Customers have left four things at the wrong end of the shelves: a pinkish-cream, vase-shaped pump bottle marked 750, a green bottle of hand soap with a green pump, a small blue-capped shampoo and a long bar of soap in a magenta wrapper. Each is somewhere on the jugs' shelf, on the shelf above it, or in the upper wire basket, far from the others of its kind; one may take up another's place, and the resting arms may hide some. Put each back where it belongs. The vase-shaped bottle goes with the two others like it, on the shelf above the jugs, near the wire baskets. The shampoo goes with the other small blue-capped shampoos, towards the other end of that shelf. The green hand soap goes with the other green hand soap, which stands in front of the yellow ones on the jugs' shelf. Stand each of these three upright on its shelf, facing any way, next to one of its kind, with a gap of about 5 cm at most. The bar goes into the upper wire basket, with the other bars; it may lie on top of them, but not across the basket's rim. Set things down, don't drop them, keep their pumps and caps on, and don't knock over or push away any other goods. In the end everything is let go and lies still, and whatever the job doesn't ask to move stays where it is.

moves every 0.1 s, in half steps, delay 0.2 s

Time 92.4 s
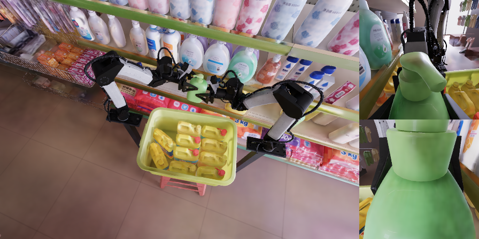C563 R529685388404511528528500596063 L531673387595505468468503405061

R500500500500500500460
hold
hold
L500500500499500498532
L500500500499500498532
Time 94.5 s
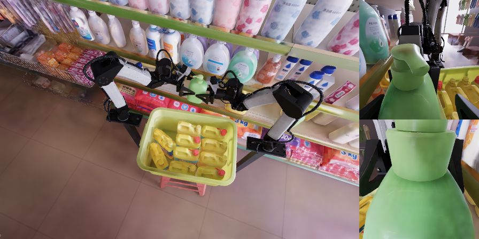C563 R529687388405512528528501596063 L527676386594507466466500406092

R521510492496502495490 L421486514505508495500
R537512490493502490490 L421492514507506494484
R551518488492504486490 L421500516507504496484
R554524487489504482490 L424502519507502496491
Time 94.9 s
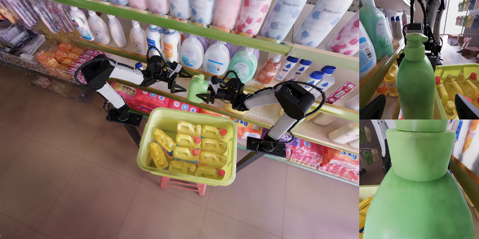C563 R530684386405510528528500596063 L515674390594506467467500406085

R573520494489508482490 L428508525511500495500
R584520497488512480490 L430516524513498494500
R587522498486514479490 L432522525513496494500
R588522494486514479490 L434526525511494495500
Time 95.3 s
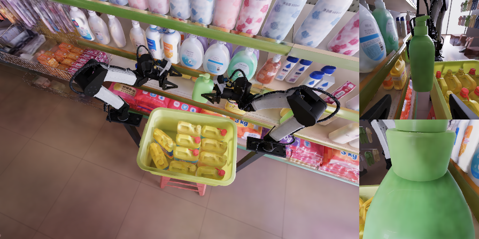C563 R539679384405511530530500595063 L503677396596506472472501404076

R585526492484514480490 L437528526513494494500
R585536491482514480490 L439526526515494494500
R585540491482514480490 L441528525515492494500
R583542491479514479490 L441532525513492494500
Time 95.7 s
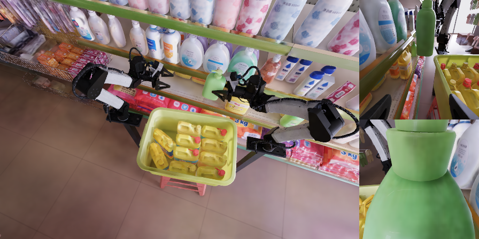C563 R552671383408511538538498593063 L492684403598508480480499402076

R582542489480514481490 L441538525512490497500
R584538487481516483490 L442540529512488497500
R584538487481516485490 L440540530513488496500
R579540486479514485490 L441538527513488496500
